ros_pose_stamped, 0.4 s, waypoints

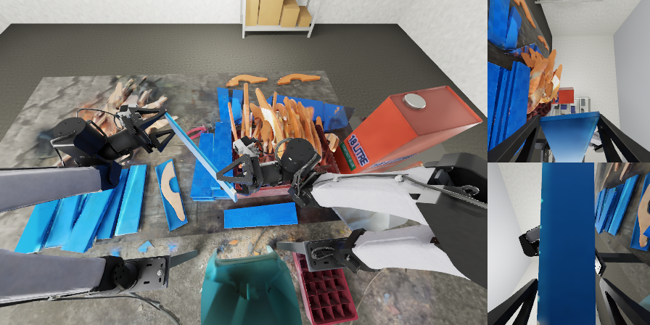R 199 28 308, -10 99 -1, 3 -1 -100, 91. L 386 186 313, 53 -85 -2, 0 -3 100, 83. Camera 66 5 690, 43 -7 -90, -9 -100 4
right_pose: {position: {x: 0.1990, y: 0.0281, z: 0.3076}, orientation: {x: -0.710, y: -0.048, z: 0.026, w: 0.702}}
right_gripper: {position: 0.0913}
left_pose: {position: {x: 0.3863, y: 0.1864, z: 0.3130}, orientation: {x: 0.689, y: 0.195, z: 0.197, w: 0.670}}
left_gripper: {position: 0.0825}

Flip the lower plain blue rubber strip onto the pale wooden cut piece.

right_pose: {position: {x: 0.1978, y: 0.0273, z: 0.3091}, orientation: {x: -0.709, y: -0.046, z: 0.028, w: 0.704}}
right_gripper: {position: 0.0553}
left_pose: {position: {x: 0.3869, y: 0.1872, z: 0.3130}, orientation: {x: 0.686, y: 0.197, z: 0.198, w: 0.671}}
left_gripper: {position: 0.0556}
